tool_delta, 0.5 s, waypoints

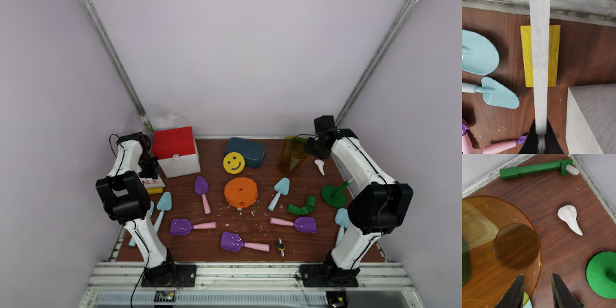R 392 609 517, 21 87 45, 86 6 -51, 27. L -373 686 431, 0 100 -1, -14 1 99, 8. Camera 800, -1 77 64, 100 1 0

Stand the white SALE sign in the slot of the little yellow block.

R500500500500500500499 L500499507498500500492
